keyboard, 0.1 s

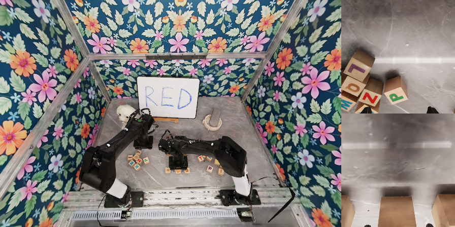R 41 838 242, 3 97 -23, 100 -3 2, 45. L -151 771 347, -1 100 -2, 100 1 1, 49. Camera 875, 0 79 62, 100 0 0

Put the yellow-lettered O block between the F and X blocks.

R> d9 r7 w1 q3 j1
